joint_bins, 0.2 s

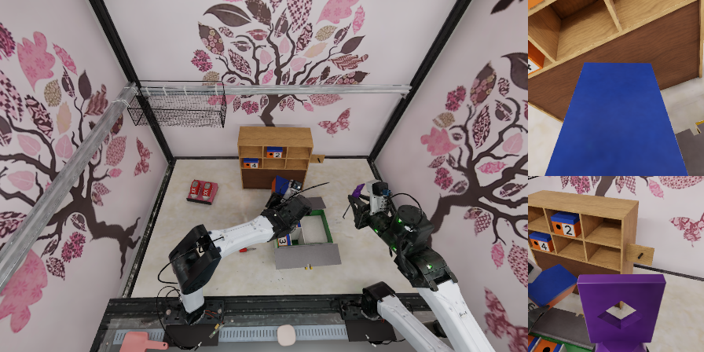R joints 16 36 49 -26 -2 -1, 254 -221 336, 92 31 -23, 32 -95 1, 20. L joints -56 102 75 -15 -47 -9, 358 -9 190, 89 0 -45, -20 -90 -39, 64. Camera -112 77 890, 64 -2 -77, -2 -100 1

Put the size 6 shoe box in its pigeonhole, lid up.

128 128 128 128 128 128 42 119 156 143 163 116 112 162
